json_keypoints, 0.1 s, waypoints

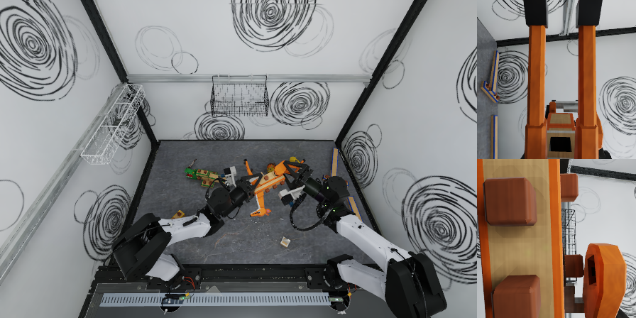R 318 -118 290, 67 74 8, -14 3 99, 62. L 291 -19 265, 65 -75 13, -15 4 99, 32. Camera -126 65 886, 64 -1 -77, 0 -100 1
{"right": {"points": [238.1, -207.2, 280.5, 323.8, -119.2, 249.2, 312.2, -117.0, 330.0]}, "left": {"points": [214.0, 71.7, 250.0, 287.5, -17.7, 290.7, 295.3, -19.6, 239.6]}}

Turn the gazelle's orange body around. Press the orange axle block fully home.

{"right": {"points": [240.8, -206.6, 276.3, 326.0, -119.4, 249.5, 317.0, -116.9, 317.8]}, "left": {"points": [214.9, 70.7, 245.0, 289.6, -19.6, 277.2, 294.9, -20.6, 239.6]}}
